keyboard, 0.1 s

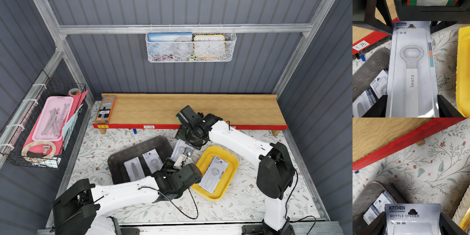R 39 757 470, -22 91 35, 89 33 -32, 67. L -2 766 358, 4 62 79, 89 34 -31, 67. Camera 902, -1 78 62, 100 1 0

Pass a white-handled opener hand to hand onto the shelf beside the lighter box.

R> a2 s1 x10 L> x13
